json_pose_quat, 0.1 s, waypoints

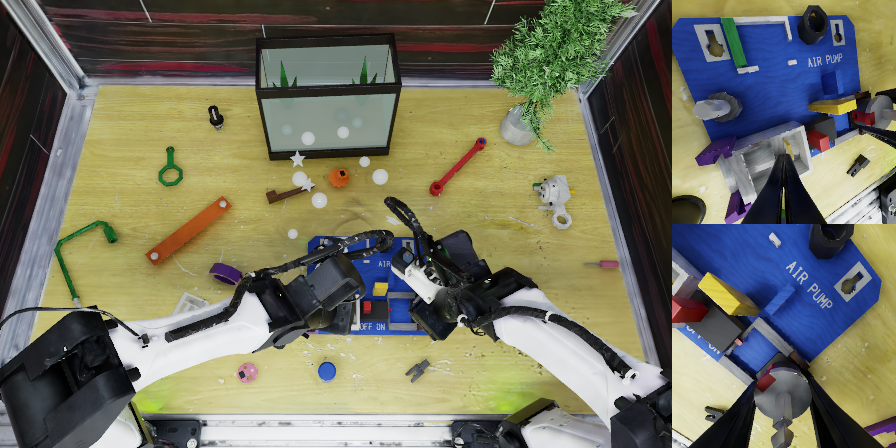R 218 -176 38, 19 20 -96, 71 -70 0, 52. L 214 -21 48, 26 -37 -89, -26 -92 30, 0. Camera 4 -5 857, 42 -1 -91, 0 -100 1
{"right": {"position": [0.218, -0.176, 0.038], "rotation": [0.054, -0.914, -0.382, -0.126], "gripper": 0.052}, "left": {"position": [0.214, -0.021, 0.048], "rotation": [0.173, 0.967, -0.105, 0.154], "gripper": 0.000}}

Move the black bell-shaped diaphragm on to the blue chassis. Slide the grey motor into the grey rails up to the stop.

{"right": {"position": [0.218, -0.163, 0.037], "rotation": [0.056, -0.917, -0.376, -0.121], "gripper": 0.047}, "left": {"position": [0.204, -0.007, 0.024], "rotation": [0.145, 0.976, -0.104, 0.122]}}
